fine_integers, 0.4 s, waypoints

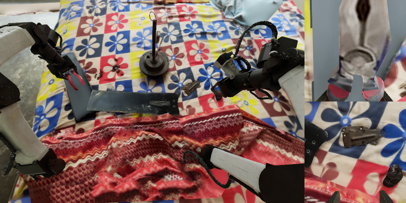R 288 -370 161, 35 22 -91, 50 -87 -1, 48. L 438 343 52, -3 -1 -100, 64 -76 -1, 54. Camera 60 -72 577, 37 -3 -93, -4 -100 2
28778,-37011,16149,-28576,-7598,-6174,4790,43841,34294,5244,29486,10768,-528,5401

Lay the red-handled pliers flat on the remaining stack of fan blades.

28796,-37017,16177,-28578,-7601,-6186,4843,44571,35645,3223,30139,8812,-173,4032
